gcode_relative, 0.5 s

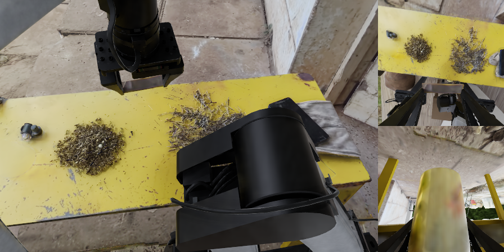R 143 -30 -97, 70 12 -71, -18 98 -1, 83. L 263 40 237, 21 3 -98, 9 -100 -1, 66. Camera -80 24 556, 61 -10 -79, -16 -99 0

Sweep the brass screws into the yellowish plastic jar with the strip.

T1 G91 G1 X0.2 Y10.0 Z-0.2 A-0.3 B0.0 C-0.3 S68.6
T2 G91 G1 X17.5 Y5.1 Z-36.2 A-0.1 B3.0 C-0.3 S54.2
